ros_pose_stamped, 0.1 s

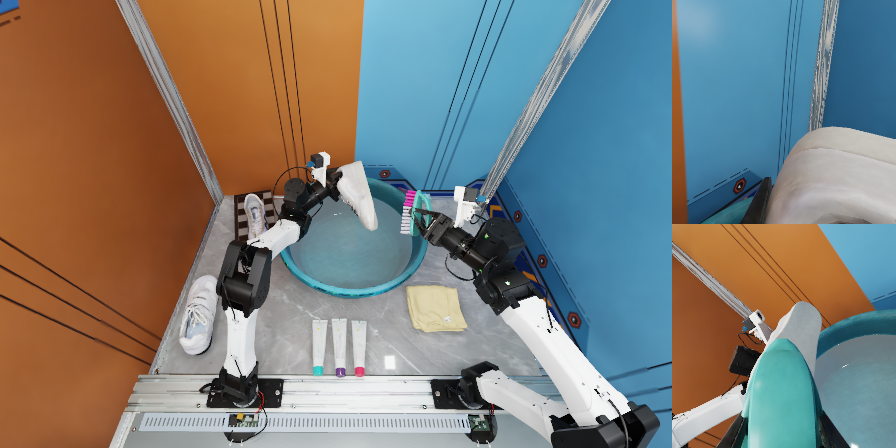R 320 -136 386, 77 64 -3, 44 -56 -70, 44. L 540 29 338, 57 -78 27, -82 -57 9, 15. Camera -124 57 882, 64 1 -77, 1 -100 0
right_pose: {position: {x: 0.3198, y: -0.1359, z: 0.3865}, orientation: {x: -0.717, y: 0.028, z: -0.518, w: 0.466}}
right_gripper: {position: 0.0444}
left_pose: {position: {x: 0.5395, y: 0.0293, z: 0.3383}, orientation: {x: 0.551, y: -0.250, z: 0.693, w: 0.392}}
left_gripper: {position: 0.0152}

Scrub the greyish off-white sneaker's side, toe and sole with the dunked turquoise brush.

right_pose: {position: {x: 0.3072, y: -0.1212, z: 0.3616}, orientation: {x: -0.731, y: -0.002, z: -0.422, w: 0.537}}
right_gripper: {position: 0.0342}
left_pose: {position: {x: 0.5372, y: -0.0030, z: 0.3321}, orientation: {x: 0.496, y: -0.268, z: 0.690, w: 0.455}}
left_gripper: {position: 0.0000}
